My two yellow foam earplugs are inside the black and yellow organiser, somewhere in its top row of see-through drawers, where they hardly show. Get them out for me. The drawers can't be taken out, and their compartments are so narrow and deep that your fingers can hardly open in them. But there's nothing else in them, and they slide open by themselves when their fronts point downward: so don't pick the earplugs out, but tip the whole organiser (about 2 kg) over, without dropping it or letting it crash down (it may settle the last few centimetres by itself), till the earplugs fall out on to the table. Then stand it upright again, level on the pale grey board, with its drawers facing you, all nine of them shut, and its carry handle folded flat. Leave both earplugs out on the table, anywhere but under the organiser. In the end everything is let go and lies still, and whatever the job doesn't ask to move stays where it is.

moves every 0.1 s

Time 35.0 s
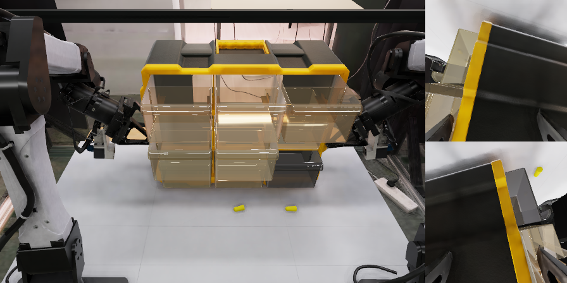C538 R564607392421561500485481403092 L465607394582557501485520597093

R526483499516498501500 L473482489515502505500
R528478498519499501500 L475479486518503505500
R525468496524499490460 L478472478519503513500
R523460493526498480460 L481466470518501521500
R522450488529499470460 L483459462518500530500
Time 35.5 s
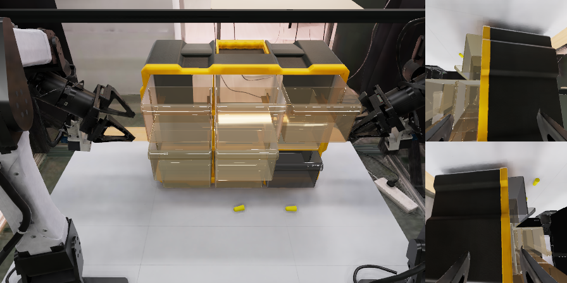C538 R574598388428568513487504401047 L455595387575564515482498598093

R523446486530501464460 L481459458518498535500
R520438483532502462466 L482463459519498539500
R514433478532502462485 L483463463520498541500
R506432472532500466500 L488460469523502540500
R501432467531498469500 L490457475526505538500
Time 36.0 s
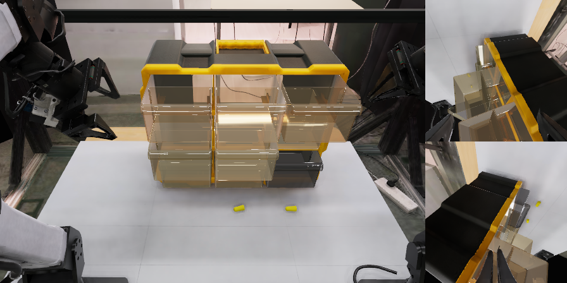C538 R575572377462581543505549413003 L453578371545582536494462592093

R493438461530491474500 L499456479528511535500
R488442458530486478500 L506455480529516532500
R483456456526478481500 L515459479529522528500
R481466457523473483500 L519464478529525524500
R481480462521468483500 L520474474528529521500
